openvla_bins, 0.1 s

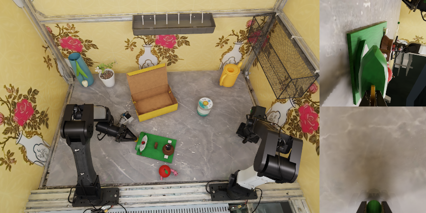R 448 154 964, 20 32 93, 83 45 -34, 16. L -130 165 942, 91 38 14, 31 -45 -84, 4. Camera 919, -2 -55 -84

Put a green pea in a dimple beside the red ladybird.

123 119 111 129 128 127 32 128 128 128 128 128 128 0
